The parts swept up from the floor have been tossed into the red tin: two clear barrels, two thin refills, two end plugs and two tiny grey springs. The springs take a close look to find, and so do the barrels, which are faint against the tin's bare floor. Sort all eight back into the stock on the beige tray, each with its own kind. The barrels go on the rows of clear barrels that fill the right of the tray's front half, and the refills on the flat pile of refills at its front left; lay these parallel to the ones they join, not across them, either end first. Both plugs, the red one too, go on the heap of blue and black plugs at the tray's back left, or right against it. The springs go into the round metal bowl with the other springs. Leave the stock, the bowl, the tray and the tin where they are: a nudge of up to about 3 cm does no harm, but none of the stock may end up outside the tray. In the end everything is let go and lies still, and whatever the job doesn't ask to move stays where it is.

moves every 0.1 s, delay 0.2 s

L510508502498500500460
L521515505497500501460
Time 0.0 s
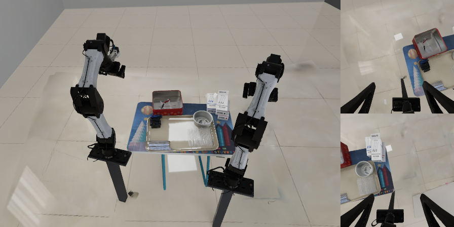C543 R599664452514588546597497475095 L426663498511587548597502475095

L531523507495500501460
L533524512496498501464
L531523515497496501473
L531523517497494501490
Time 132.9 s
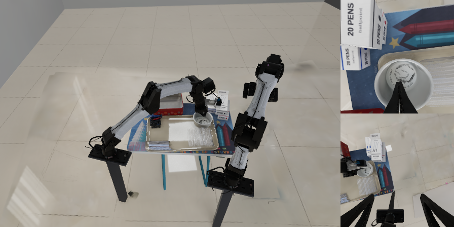C543 R599664452514588546597497475095 L548725487532595502492505400003

L505523506503499502498
L505526506502499503498
L503527505502499503498
L503524505502499503498
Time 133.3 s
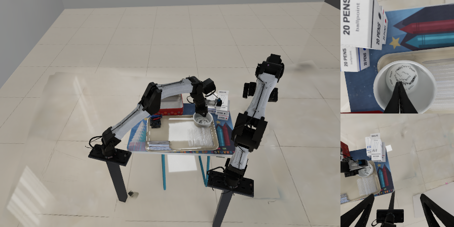C543 R599664452514588546597497475095 L549727488531595502493505400003

L502521505502499503498
L502520505503499503498
L502519505503500503498
L501519504502500503498
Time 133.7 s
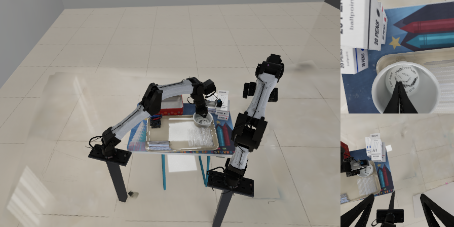C543 R599664452514588546597497475095 L549728488531595502493505400003

L501518504502500503498
L500517503502500502498
L500510503
L501503502
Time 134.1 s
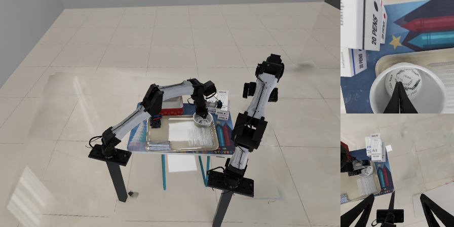C543 R599664452514588546597497475095 L549731489529596503493505400003

L502498502
L501498501
L500497500
L500497499
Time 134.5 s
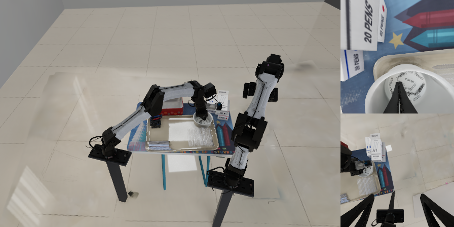C543 R599664452514588546597497475095 L549734489529596504493506400003

L499496499
L500495499
L499495499
L499495499
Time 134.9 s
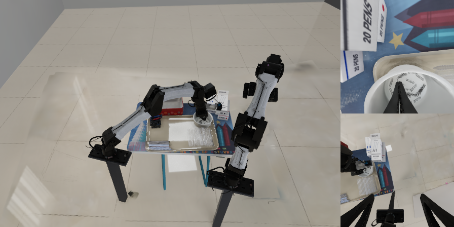C543 R599664452514588546597497475095 L549735489529596504493506400003

L499495499
L499495499
L499495499
L499495499500500500514
